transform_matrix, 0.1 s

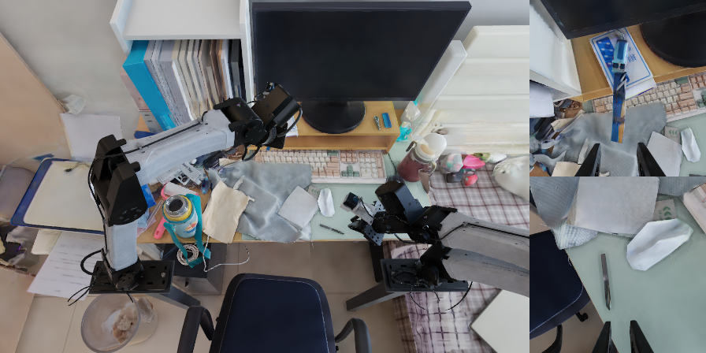R 143 -221 65, 26 50 -83, 87 -49 -2, 18. L 336 18 245, 59 -16 -79, -25 -97 0, 33. Camera -153 28 895, 48 1 -88, 0 -100 -1
right matrix: 0.419 0.869 0.261 0.143 0.713 -0.494 0.498 -0.221 0.562 -0.023 -0.827 0.065; gripper: 0.018
left matrix: 0.769 -0.254 0.587 0.336 -0.200 -0.967 -0.156 0.018 0.608 0.003 -0.794 0.245; gripper: 0.033

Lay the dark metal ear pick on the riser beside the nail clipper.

right matrix: 0.343 0.899 0.273 0.142 0.712 -0.438 0.548 -0.209 0.612 0.006 -0.791 0.064
left matrix: 0.768 -0.252 0.589 0.336 -0.198 -0.968 -0.156 0.018 0.609 0.003 -0.793 0.245; gripper: 0.034
